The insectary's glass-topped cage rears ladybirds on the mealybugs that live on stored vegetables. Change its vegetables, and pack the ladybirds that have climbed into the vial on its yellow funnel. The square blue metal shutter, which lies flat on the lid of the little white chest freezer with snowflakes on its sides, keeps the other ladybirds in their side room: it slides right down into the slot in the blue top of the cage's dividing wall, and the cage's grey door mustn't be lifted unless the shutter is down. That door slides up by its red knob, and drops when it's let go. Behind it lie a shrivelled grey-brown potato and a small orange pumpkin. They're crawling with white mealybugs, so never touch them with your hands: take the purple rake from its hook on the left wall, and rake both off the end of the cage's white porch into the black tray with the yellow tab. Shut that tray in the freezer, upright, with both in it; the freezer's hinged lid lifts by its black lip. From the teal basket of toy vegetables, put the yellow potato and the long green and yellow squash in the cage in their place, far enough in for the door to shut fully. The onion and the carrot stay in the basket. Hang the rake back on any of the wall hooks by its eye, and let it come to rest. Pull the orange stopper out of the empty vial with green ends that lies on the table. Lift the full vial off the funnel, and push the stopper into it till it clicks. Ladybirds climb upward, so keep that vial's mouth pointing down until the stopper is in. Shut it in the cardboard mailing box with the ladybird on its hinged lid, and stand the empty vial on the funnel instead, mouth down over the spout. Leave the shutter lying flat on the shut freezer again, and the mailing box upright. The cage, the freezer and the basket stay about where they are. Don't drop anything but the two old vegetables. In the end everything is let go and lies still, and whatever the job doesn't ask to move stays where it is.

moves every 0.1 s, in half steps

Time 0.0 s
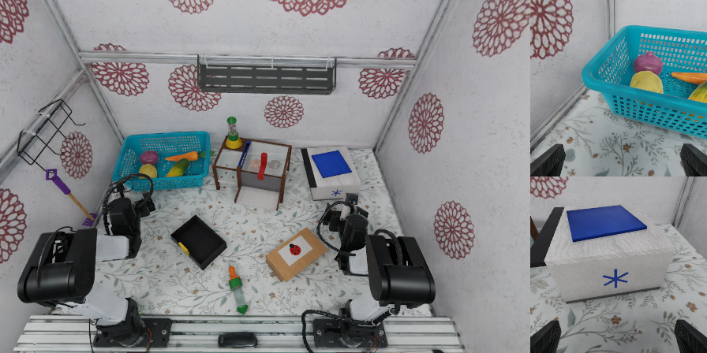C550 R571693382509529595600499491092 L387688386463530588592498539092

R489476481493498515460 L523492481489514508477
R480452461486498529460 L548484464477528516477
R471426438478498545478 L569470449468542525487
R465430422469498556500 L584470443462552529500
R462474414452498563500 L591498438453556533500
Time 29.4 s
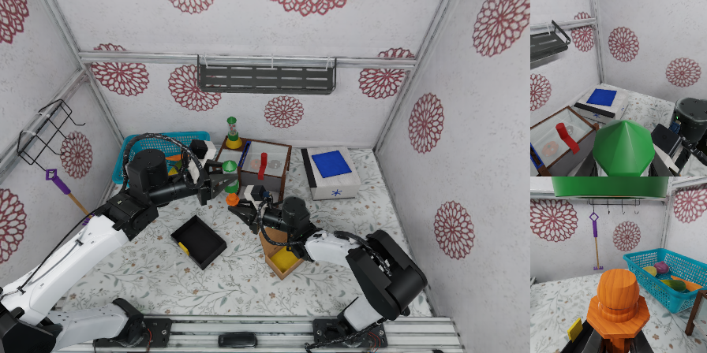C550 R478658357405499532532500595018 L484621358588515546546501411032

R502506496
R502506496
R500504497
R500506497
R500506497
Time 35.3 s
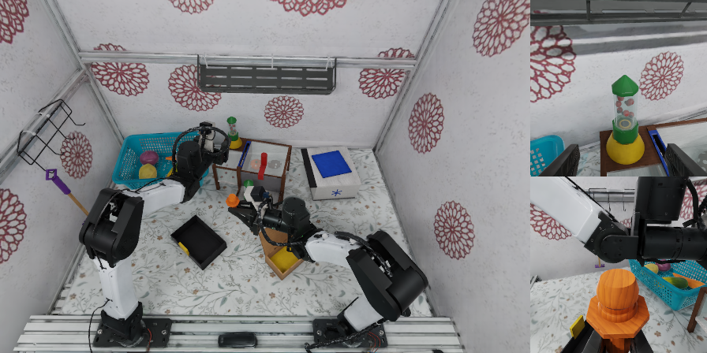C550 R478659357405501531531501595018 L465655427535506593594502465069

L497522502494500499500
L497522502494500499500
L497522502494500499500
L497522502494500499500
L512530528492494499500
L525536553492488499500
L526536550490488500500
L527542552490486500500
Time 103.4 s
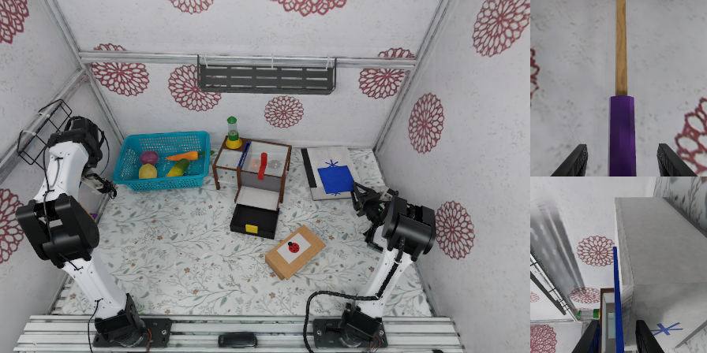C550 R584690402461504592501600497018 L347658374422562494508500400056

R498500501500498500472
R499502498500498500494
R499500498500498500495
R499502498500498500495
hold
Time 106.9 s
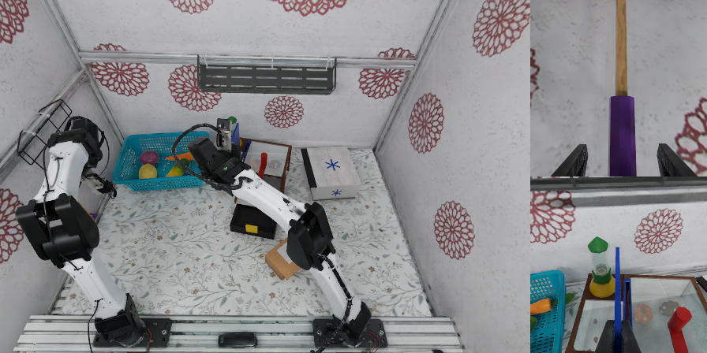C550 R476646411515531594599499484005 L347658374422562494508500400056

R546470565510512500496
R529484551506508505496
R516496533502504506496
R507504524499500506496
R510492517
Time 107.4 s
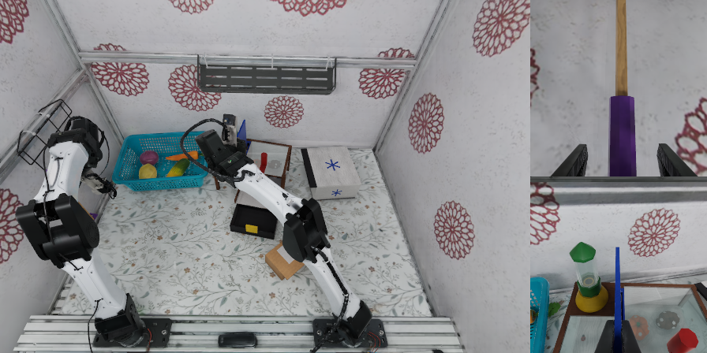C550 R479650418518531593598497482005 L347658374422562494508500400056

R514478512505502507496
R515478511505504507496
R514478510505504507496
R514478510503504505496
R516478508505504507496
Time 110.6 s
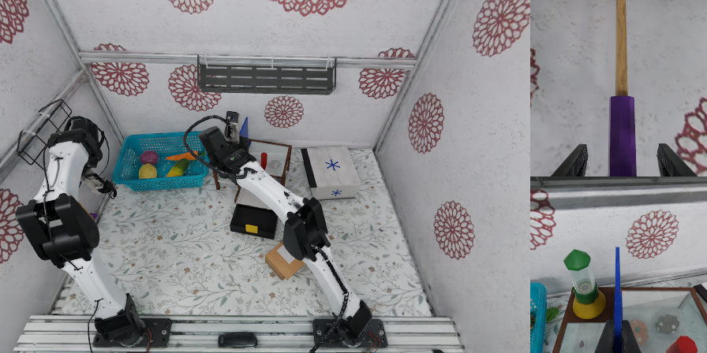C550 R481649421519531593598499481005 L347658374422562494508500400056

R500488497
R502490496
R502492496
R502490496
R502490496
R502492496
R502492496
R502492496
R502502496
R502512499498500501496
R504522499
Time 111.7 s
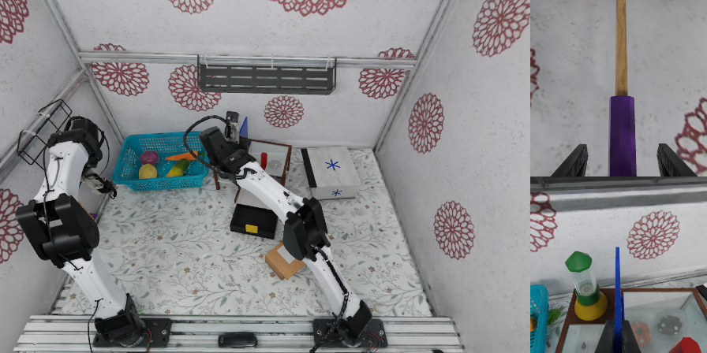C550 R481649421519530593598500480005 L347658374422562494508500400056

R504528499
R506532501
R506528501
R504514499
R503512500
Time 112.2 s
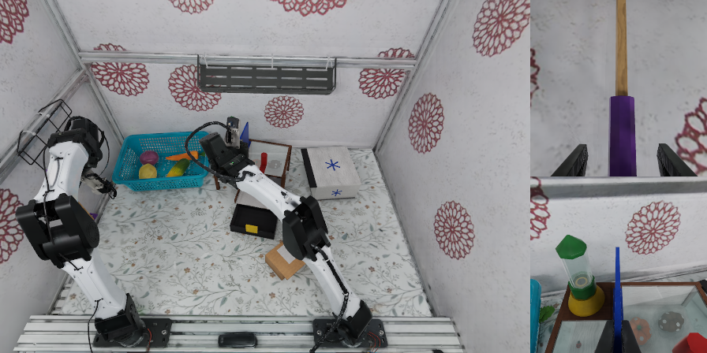C550 R481655422520531593598499479005 L347658374422562494508500400056

R504504502501498502496
R504506502
R503510498503498500496
R502510496506498501496
R502510496
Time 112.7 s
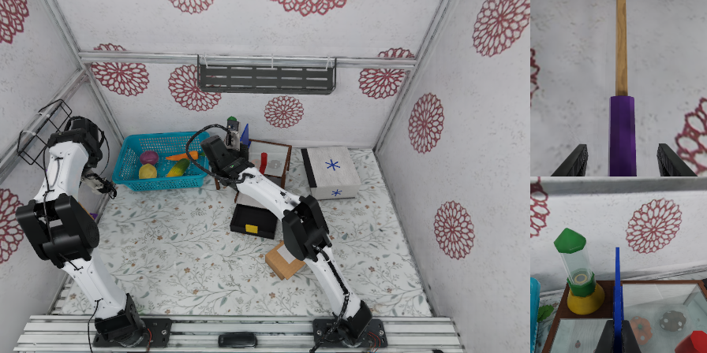C550 R481658422520530593598498480005 L347658374422562494508500400056

R502504496
R503492498
R505486497
R505486497
R505486497
R505486497
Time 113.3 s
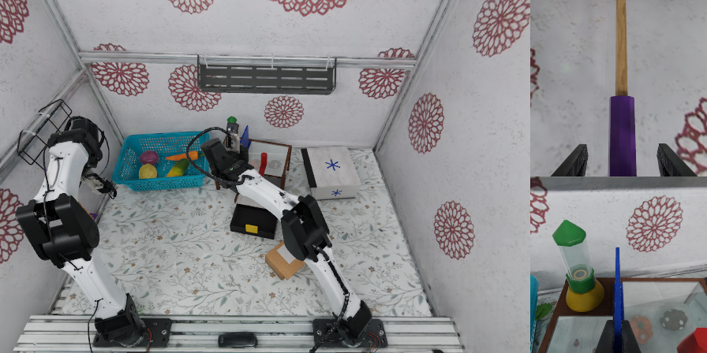C550 R481659422520529594598498480005 L347658374422562494508500400056

R505486497
R503486498
R503486498
R503486498
R503486498
R503486498
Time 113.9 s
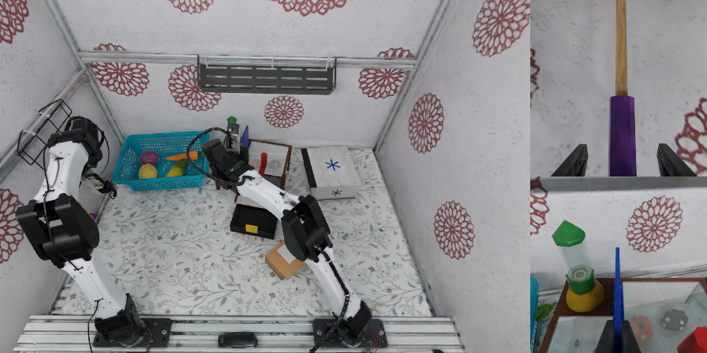C550 R481659421520529594598499480005 L347658374422562494508500400056

R503486498
R502490499
R502496499
R501504502
R501508502
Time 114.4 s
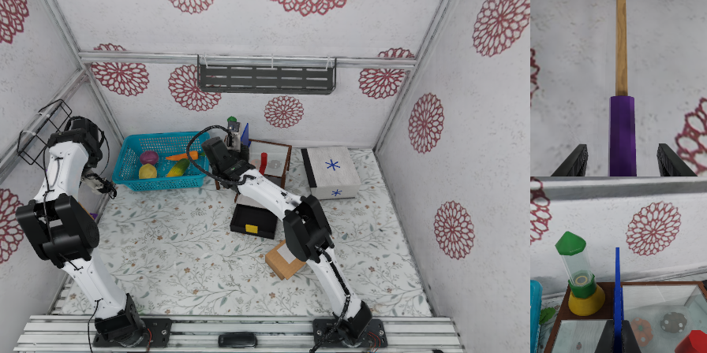C550 R482657421519528594598501480005 L347658374422562494508500400056

R501508502
R501508502
R501508502
R501508502
R501508502
R500508500
R500508500
R500508500
R499522498500500497496 L500500500500500500460
R497536495503500498496 L500500500500500500460
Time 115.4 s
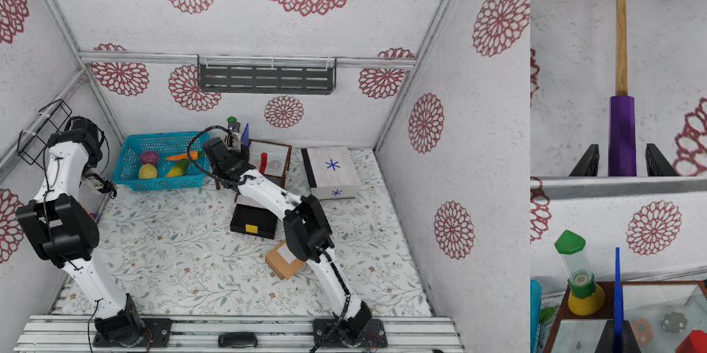C550 R482658421519528594598500480005 L347658374422562494508500400028

R497546495 L500500500500500500469
R494542495506500498496 L500500500500500500488
R495534493508500497496 L500500500500500500489
R497532495508502497496 L500500500500500500489
R498532497506502498496
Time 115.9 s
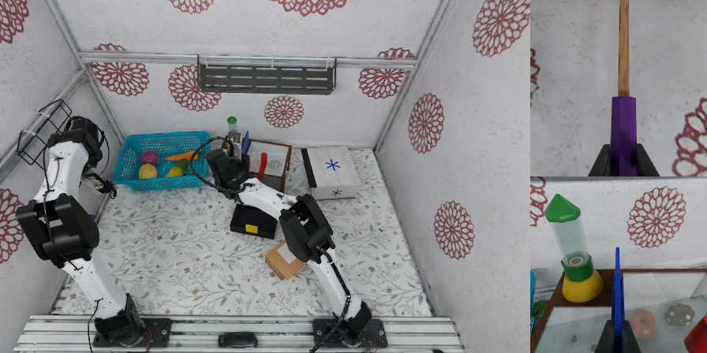C550 R482666421518525595598501481005 L347658374422562494508500400018

R496540498
R497542500 L500486497
R498544501 L502472496
R498540501 L505458497
R498538501 L509454496
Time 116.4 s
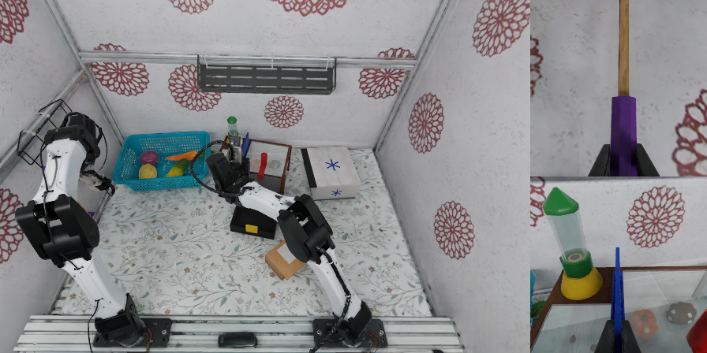C550 R482668420519523596598502481005 L347653375422562495508502400018

R498536501 L526468492494504499490
R498536501 L542484487492506499490
R498534504 L556484490496508501490
R497534502 L563480492500510503490
R498534504 L572474491503514505490
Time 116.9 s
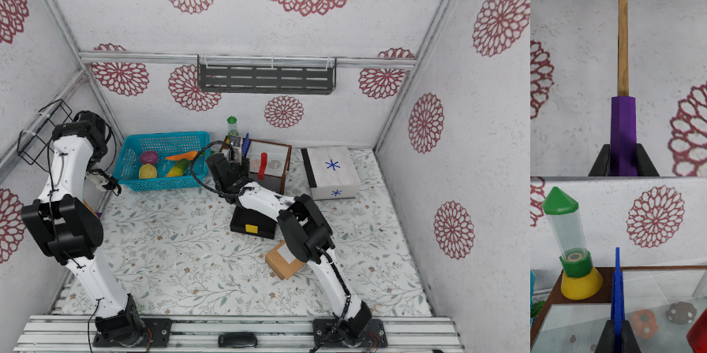C550 R482668420519523596598502481005 L354653375423563496502496400018

R498534504 L575468481503514505490
R498534504495500496496 L584468470514514502490
R497534502 L593474461522514499490
R497534502 L596490445540504491490
R498534504 L594502439557496484490
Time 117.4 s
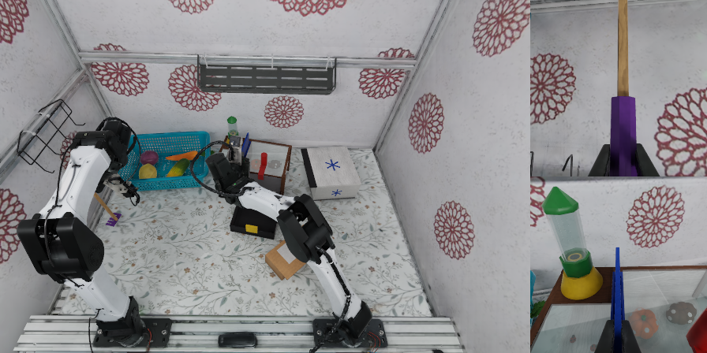C550 R482668420519523596598502481005 L373651369424564510491505400018

R498534504495500496496 L594514439568486474490
R498534504 L597520446573482468490
R498534504 L598522458572480464490
R498534504 L596526462569478459490
R498534504 L583522468560478460490
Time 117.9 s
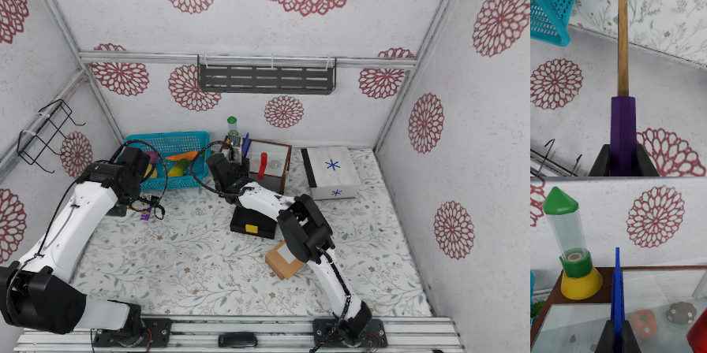C550 R482668420519523596598502481005 L391656357434569531501541409018

R497534502 L574518473552478463490
R497534502 L554514479541480468490
R497532502 L540512484532484475490
R500532503 L523506491522486482490
R498532501 L514502495516490488490
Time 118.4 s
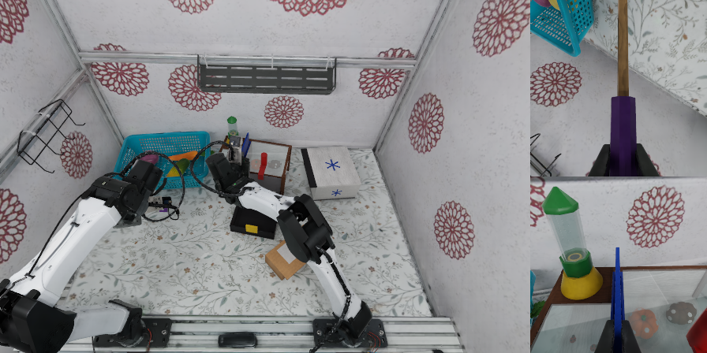C550 R482668420519523596598502481005 L400658354441571539514557419018

R497532502 L506500498511494492490
R497532502 L503500498508496494490
R500532503 L503498498507498495490
R498532501 L503498498507498495490
R497532502 L503498498507498495490
R500532503 L503498498507498495490
R498532501 L503498498507498495490
R497532502 L503498498507498495490
R498532501 L503498498507498495490
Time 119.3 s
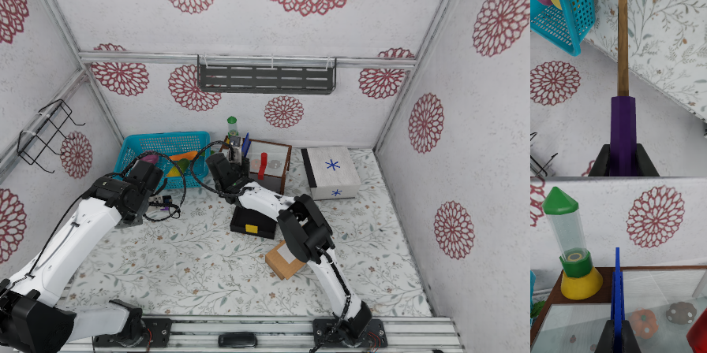C550 R482668420519523596598502481005 L401658354442571539517558420018

R500532503 L503498498507498495490
R500532503 L503498498505498497490
R498532501
R500532503
R498532501
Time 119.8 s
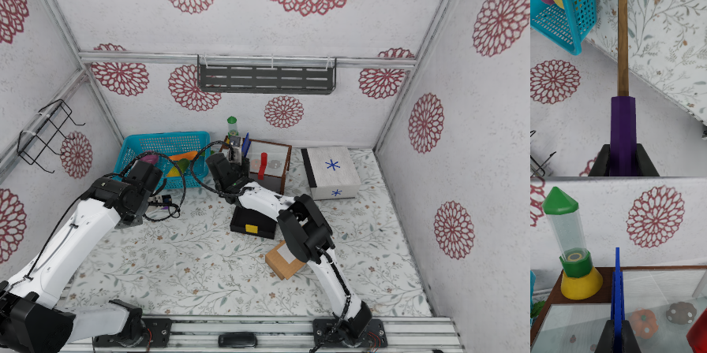C550 R482668420519523596598502481005 L401658353442571540518559421018

R498532501
R498532501
R497532502
R500532503
R500532503
R498546501494500495496
R497562502493500493496
R497566502493500493496
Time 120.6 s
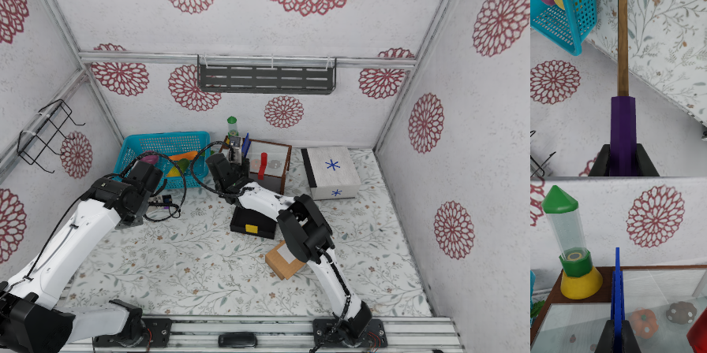C550 R482670420519523595598501481005 L401658353442571540518559421018

R497570502493500493496
R498552501494500495526
R500548500494500495526
R500548500493500493519
R499546498493500493500
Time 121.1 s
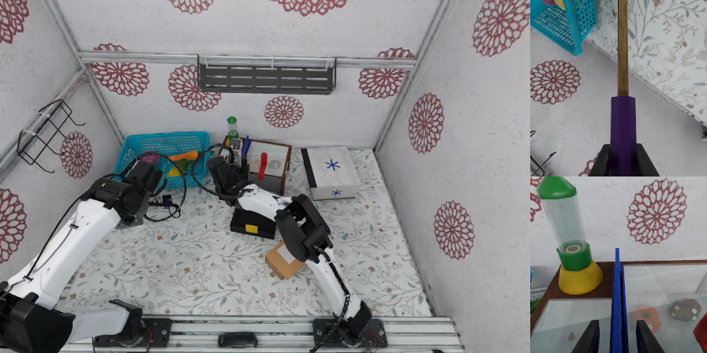C550 R481672420519522596598502480030 L401658353442571540518559421018

R500544497491500494500
R500544497490500493500
R498526480490500493500
R496508459490500493500
R493490439489498491500 L527508496511496488490
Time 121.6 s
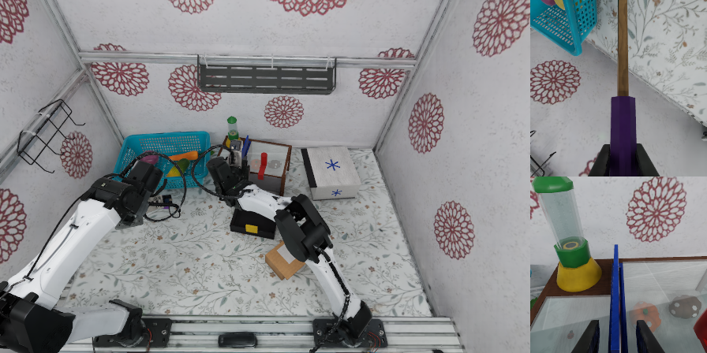C550 R482673420519523595598502480030 L401658353442571540518559421018

R492464423490498490500 L555514491522492475490
R504434429485484489508 L583522486533486460490
R521424443478472483508 L596526484539480451490
R539442465468458479527 L601530483538474443490
R547466484462450473523 L603530483536472440490
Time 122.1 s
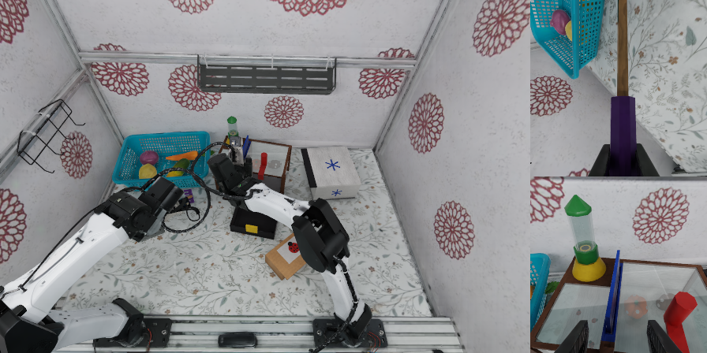C550 R484661411508531595600497493053 L419663350458574552536566434018

R546492492458442468512 L604530485533468435490
R538508488455436468500 L606528487529466433490
R529510482458428471500 L607530488525466431490
R524502475461424476500 L608532487522466431490
R524496475467420484500 L611534488515466431490
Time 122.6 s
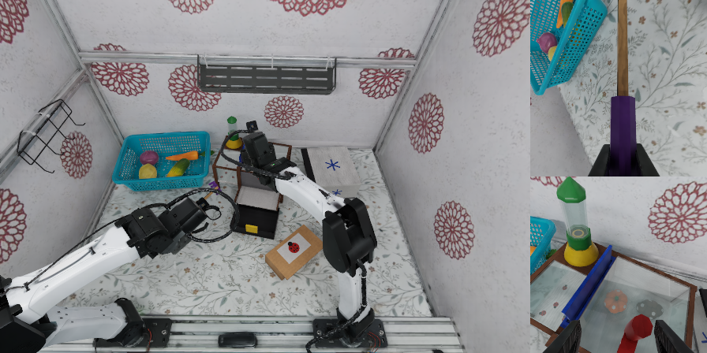C550 R496658414483551584595487527059 L440669345481577560567555451018

R522490472470418489500 L614534488511468429490
R519486472478416496500 L617532489505468428490
R519486467482414503500 L618532487502468427490
R518490463488414511500 L621530488497470426490
R518492463493412517500 L622530490493470427490
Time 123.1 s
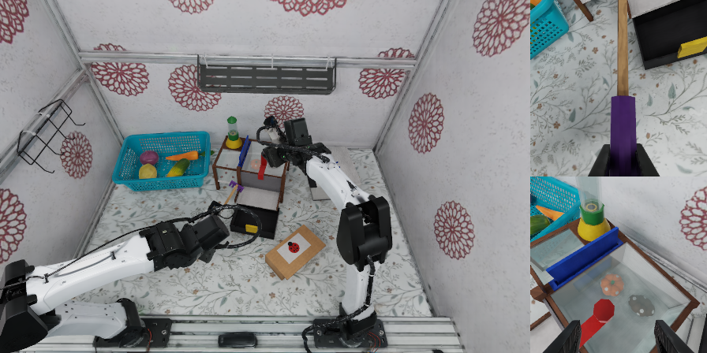C550 R508659415452560565577493563059 L462676341504579561591523464018

R515494465498414521500 L620528489488472430490
R511498468500416524500 L618526487484474433490
R498530470499430520500 L604522488484478443490
R487560468496446515500 L591518490484480450490
R476562466494462509500 L570512495487484460490
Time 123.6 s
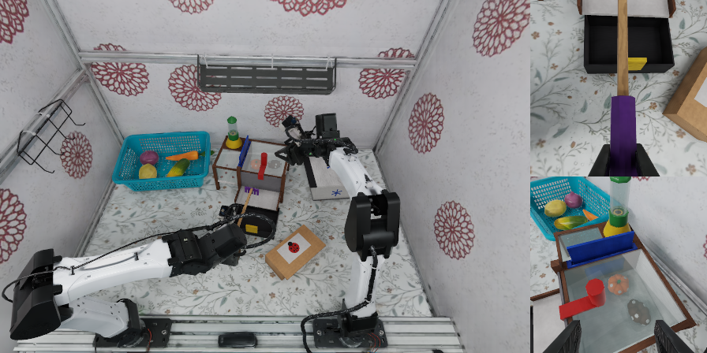C550 R516659415428551547552496585059 L481681338524580555596487477018

R475558471495474506500 L554508496488488469490
R478542479493482505500 L534504500493494480490
R480532482493486505500 L523504501498498490490
R481528484492488503500 L514504502
R481530484490488502500 L510506503
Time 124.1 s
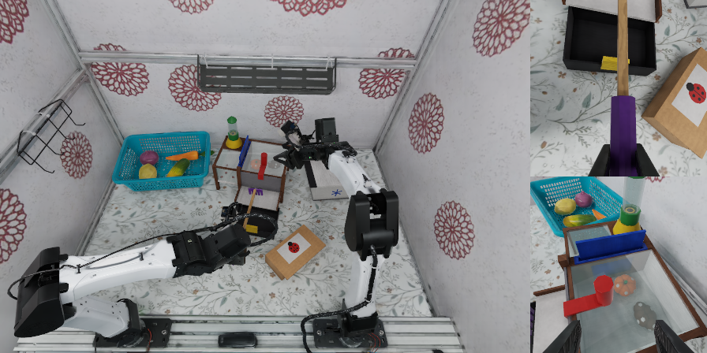C550 R514661414425549544548495588059 L485681337530579554595476482018

R482532481490490502500 L507506503
R482532481488490504500 L507506503
R485532482487490502500 L507506503
R485530482487490502500 L507506503
R483530480487490502500 L507506503
R483528480487490502500 L507506503
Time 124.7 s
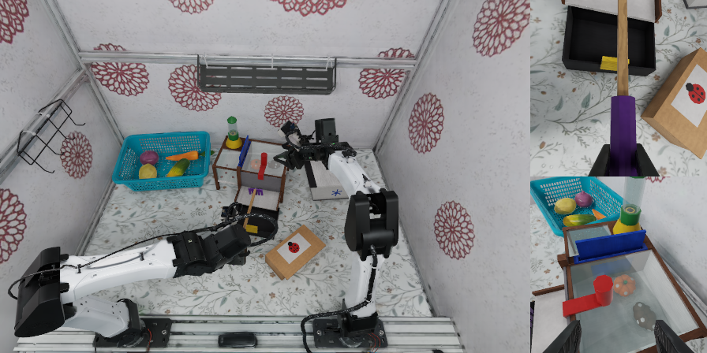C550 R514661415425549544547494588059 L485682338530579554595476482018

R483530480487490502500 L507504503
R483530480487490502500 L504502502
R483530480487490502500
R483528480487490502500
R485530482487490502500
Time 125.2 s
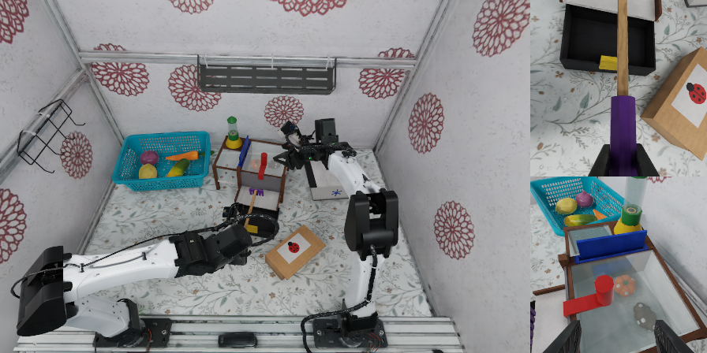C550 R514661414424549543547494588059 L486682338530579554595476482018

R487528482487492502500
R488524484487494502500
R488522484487494502500
R488522484487494502500
R488522484488494501500
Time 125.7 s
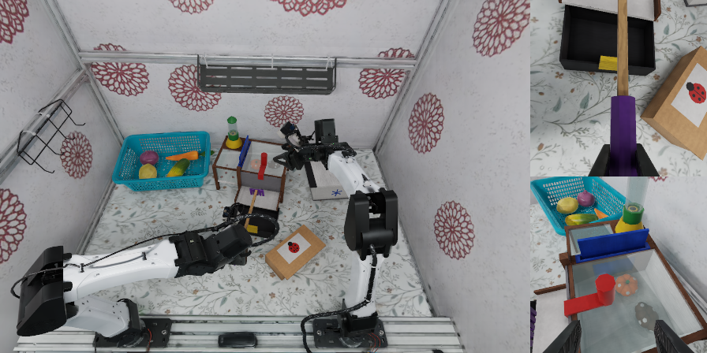C550 R514662414424549543546495588059 L486682338530579554595476481018

R488522484488494501500
R490522485488494501500
R490522485488494501500
R490522485490494502500
R490522485490494502500
R490522485488494501500
R490522485488494501500
R470540492490494502500 L487510506503500505490
R451556500490494502500 L474520511509500513490
R437572508490494502500 L463530514512500516490
R432580511488494501500 L455534517514500520490
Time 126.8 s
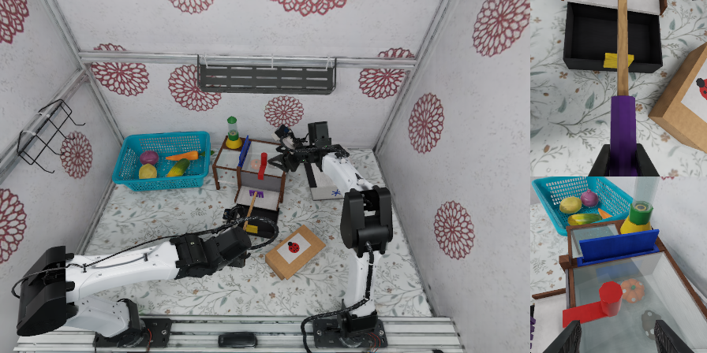C550 R509666415422548541544496590059 L485685338528579554596480479018

R442564514493498500500 L463526517514498517490
R452544519 L468514517514498512490
R461526518 L479502515511498509490
R465518517 L482500513509496506490
R474510511498502501460 L485496510507496503490
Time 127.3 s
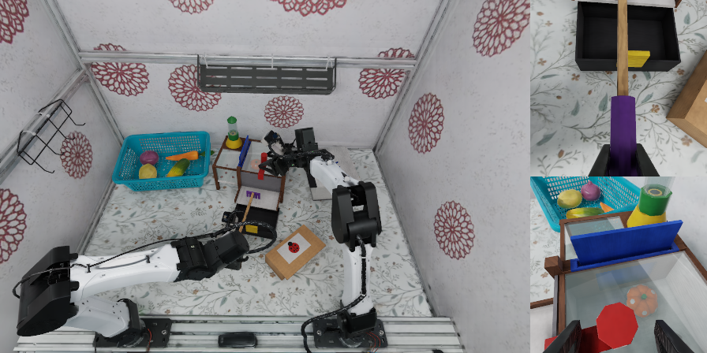C550 R501675418422549539543498590050 L481689339524578557596488477018

R481504508498500501460 L485498510505496504490
R486502505498500501467 L484498509505496504490
R489502505500500500485 L484500509505496504490
R489502505500500500485 L486498508504494502490
R489502505500500500485 L486500508504494502490
R490482502 L486500508504494502490
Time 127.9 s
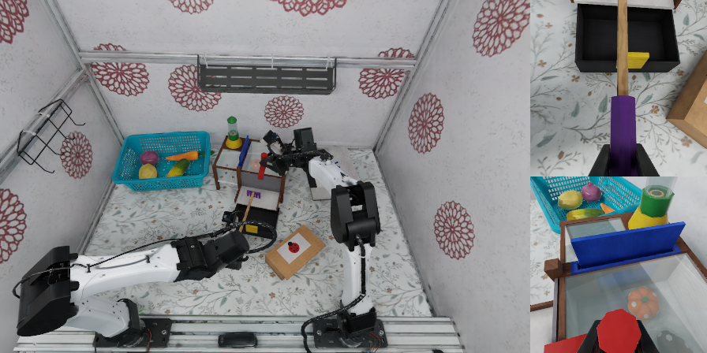C550 R500675418422549538543498590024 L481688339524578558596488476018

R491462501497500500490 L486500508504494502490
R490442500 L486500508504494502490
R492426499 L484500509504494502490
R492440499 L486500508504496502490
R493440500 L489498505
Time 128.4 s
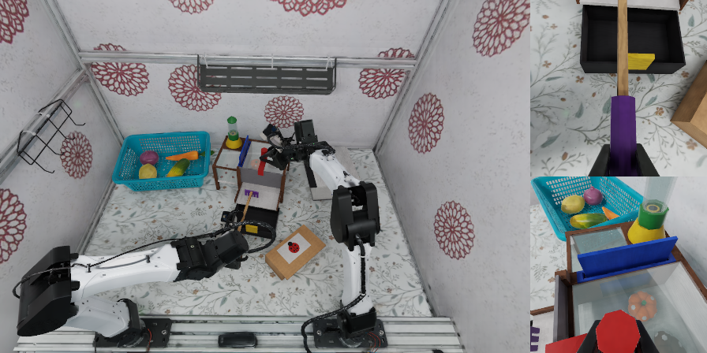C550 R500669418422551537543500590024 L480689340522578559597489478018

R493442500 L494496502
R493444500 L494494502
R494448499 L494496502
R494452499 L496496501
R494454499 L496496501
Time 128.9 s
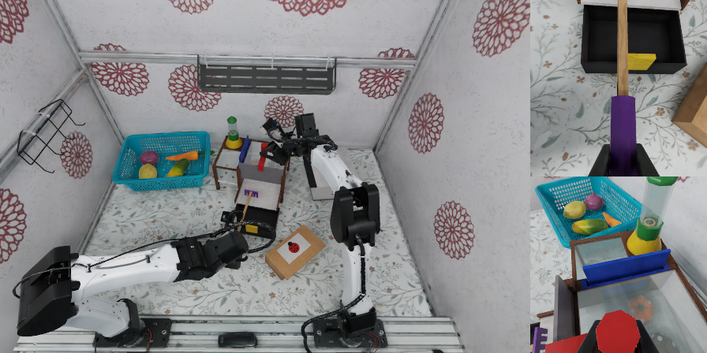C550 R500663418422551537543500590024 L480689340522578559597489478018

R494454499 L496494501
R496460501 L496494501
R496460501 L496494501
R496462501 L496494501
R496464501 L496494501
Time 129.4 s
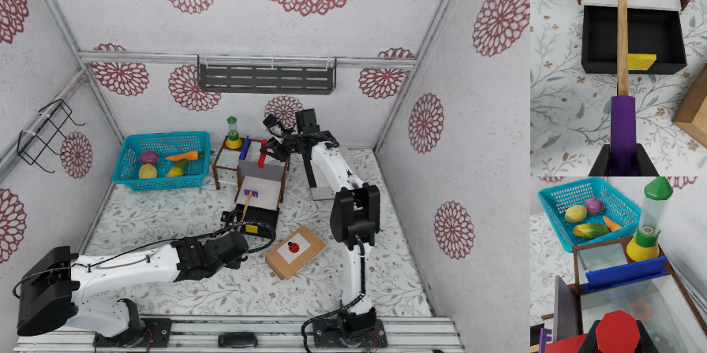C550 R500659418422551537543500590024 L480689340522578559597489478018

R496470501 L496496501
R496474501 L496496501
R496478501
R496478501
R496478501
R496478501
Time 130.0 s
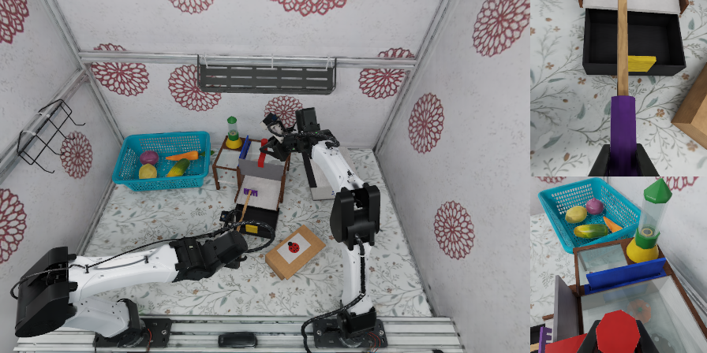C550 R500658418422551537543500590024 L479688340522577560597489478018

R496478501
R496480501
R496482501
R496486501
R496488501
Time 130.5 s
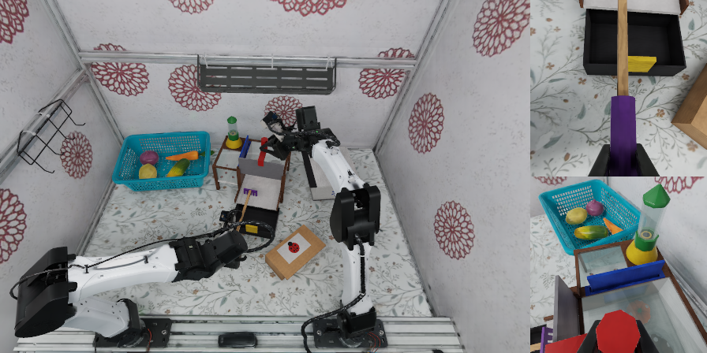C550 R500657418422551537543500590024 L479688340522577560597489478018

R496490501
R496490501
R496490501
R496490501
R496490501
R496490501
R496490501
R496490501
R496490501
R497490502
R498496501500500500490 L506508525
R500500500 L511514554
L521516578504502495490
L538512586505506494490
L548496569506510488490
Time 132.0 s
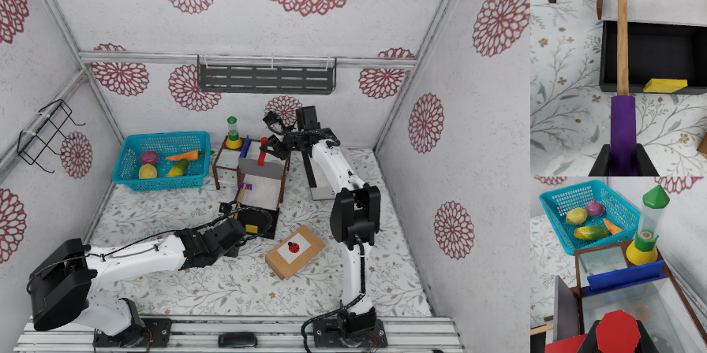C550 R500657418422551537543500590024 L477693351517577561598493482018

L557482570510510486490
L555480578511510485490
L553478575511508485490
L559454601521506481490
R499500496 L567422622530504474490
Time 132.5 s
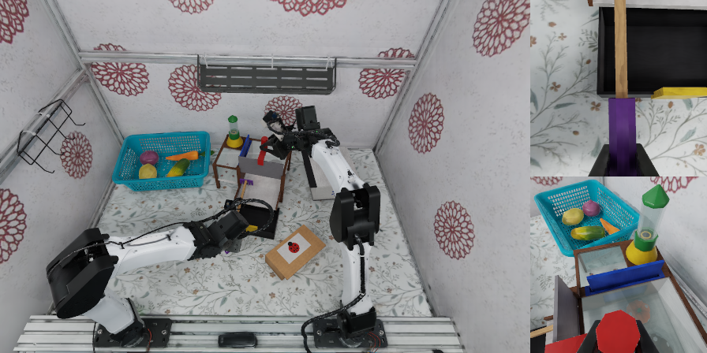C550 R500657419423551539545500589024 L477698355514583554598497479018

R498500494 L570412617534504471490
R498502490500492500490 L570408610539504468490
R496502483500490500490 L570408600541502468490
R493502480500488500490 L571406597543502467490
R493502480500488500490 L572406596542502466490
R493502480500488500490 L572406596542502466490
R493502480500488500490 L572406596542502466490
R493502480500488500490 L572406596542502466490
R493502480500488500490 L572406596542502466490
R493502480500488500490 L572406596542502466490
R493502480500488500490 L572406596542502466490
R495502482500488500490 L572406596542502466490
R495502482500488500490 L572406596542502466490
R500500500500500500490 L500500500500500500490
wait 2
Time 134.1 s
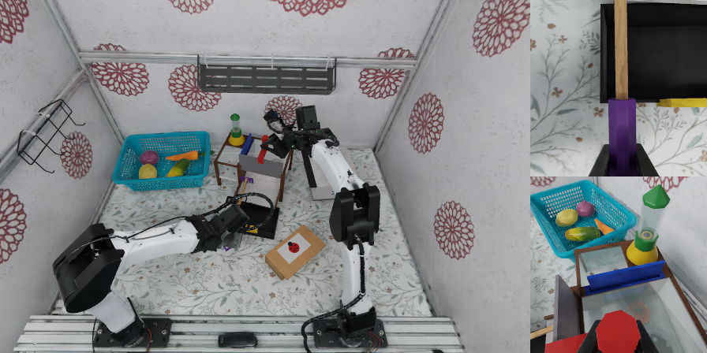C550 R501657420425551541548500588024 L476699357512585552598499479018

L502498503
L504498502
L504498502
L501500502
L500500500500500500490
hold
hold
L503498500
L504498499
L503498500
L503498500
L504498499
L503498500
L504498499
L504498499
L503498500
L503498500
L504498499
L504498499
L504498499
L504498499
L504498499
L504498499
L504498499
L503498500
L503498500
L503498500
L503498500
L503498500
L503498500
L503498500
L503498500
L503498500
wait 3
L500486490498502501490
L499474481495502503490
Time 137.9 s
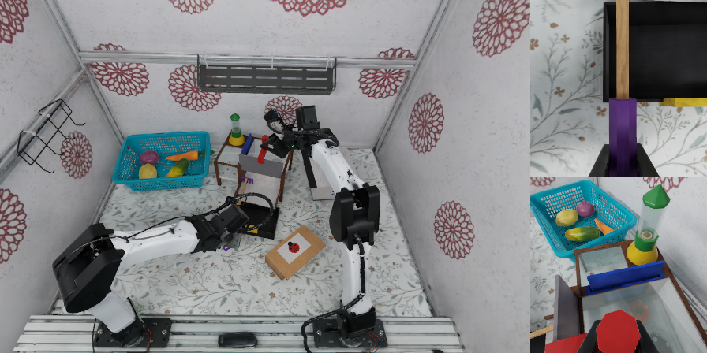C550 R501657420425551541548500588024 L475699357511585552598500479018

L495466472493502505490
L490464468492502506490
L492470461490504507490
L496478459490504510490
L505488462491504509490
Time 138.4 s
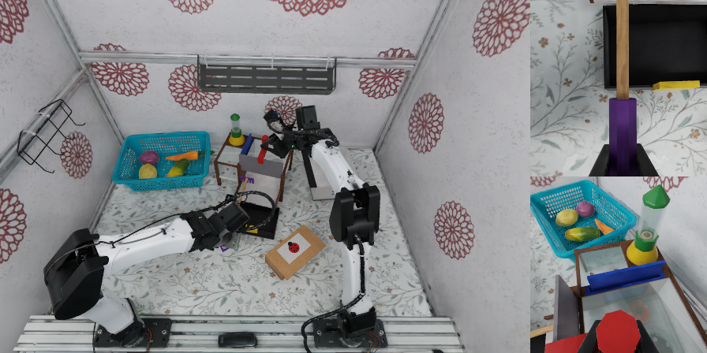C550 R501657420425551541548500588024 L476692352510587549597502477018

L510496469493504507490
L508500477495502506490
L507502483
L505506487
L506508488498500504490
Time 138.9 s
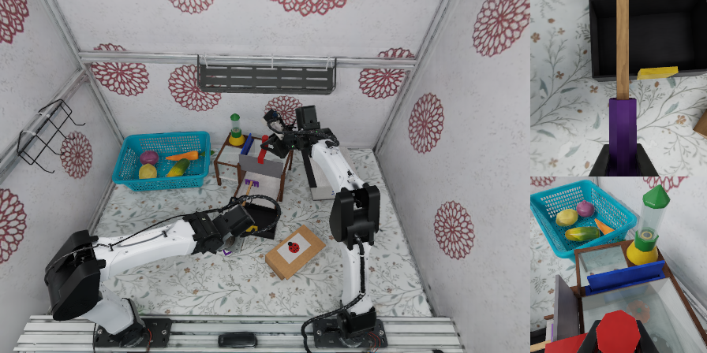C550 R501657420425551541548500588024 L478690348511587547597502474018

L506510488
L509508489498502504490
L505508494
L500510497
L499512498
